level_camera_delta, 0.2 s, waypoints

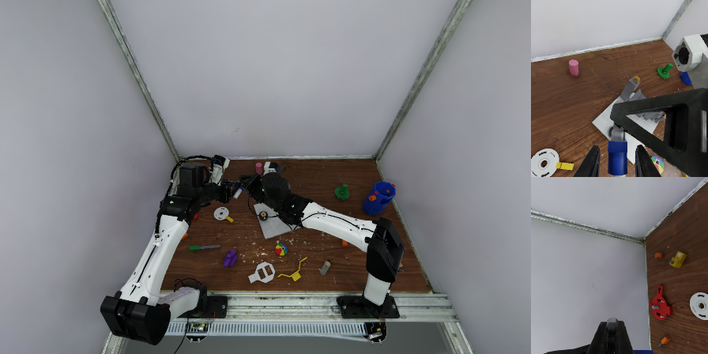R -93 600 492, -65 23 72, 34 94 2, 8. L -123 595 462, 57 50 65, 82 -25 -52, 32. Camera 910, -1 77 64, 100 2 0

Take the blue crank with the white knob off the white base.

R502494499501500501492 L503514500496501500501
